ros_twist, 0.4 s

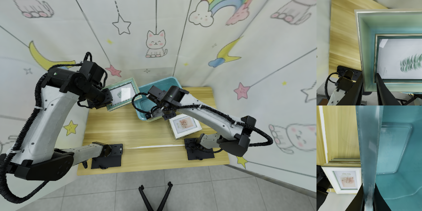R 193 -77 166, 6 -2 -100, 95 30 5, 13. L 245 233 228, 7 -2 -100, 34 -94 4, 27. Camera 46 -1 722, 33 -6 -94, -7 -100 4

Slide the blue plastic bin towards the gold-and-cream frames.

right_twist: {linear: {x: -0.006, y: 0.039, z: -0.008}, angular: {x: 0.00, y: 0.00, z: 0.07}}
right_gripper: {position: 0.000}
left_twist: {linear: {x: 0.001, y: 0.000, z: -0.003}, angular: {x: 0.00, y: 0.02, z: -0.01}}
left_gripper: {position: 0.000}
